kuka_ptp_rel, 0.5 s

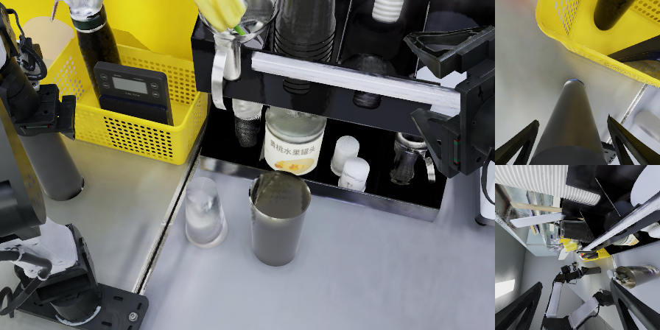R joints 24 43 68 -44 -19 75, 197 -117 397, 68 68 -29, -9 -32 -94, 91. L joints 36 73 58 -66 3 14, 197 402 138, 17 6 -98, 37 -93 0, 91. Camera -212 -52 770, 57 16 -81, 28 -96 0

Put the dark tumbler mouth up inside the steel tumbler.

R: GRIP(91.8)
L: PTP_REL {A1 -0.08, A2 0.20, A3 -0.85, A4 1.05, A5 -0.01, A6 -0.08}
L: GRIP(91.8)
